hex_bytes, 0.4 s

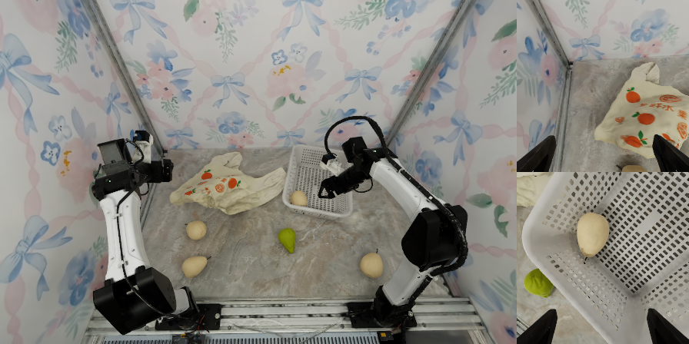R 256 701 483, -35 92 16, 84 24 48, 82. L -333 556 489, 0 60 80, 100 2 -2, 91. Camera 865, -1 77 64, 100 1 0

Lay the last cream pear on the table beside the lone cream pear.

8608AEBBD89E8646D11D6800800800800800800000
